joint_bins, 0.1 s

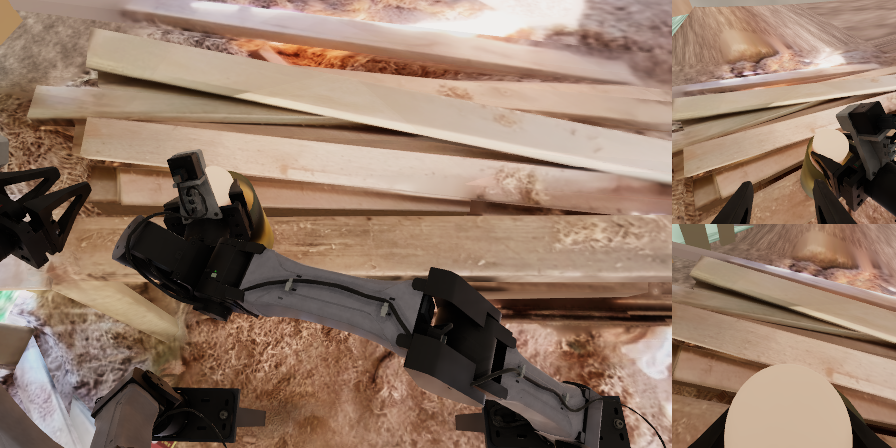R joints 73 134 120 -27 56 35, 308 215 188, 91 14 -38, 16 -99 3, 62. L joints 48 56 69 -65 64 51, 239 341 331, 85 -40 -35, -44 -90 -3, 45. Camera -8 -5 763, 41 6 -91, 2 -100 -5

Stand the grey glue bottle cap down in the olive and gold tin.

128 128 128 128 128 128 209 128 128 128 128 128 128 128
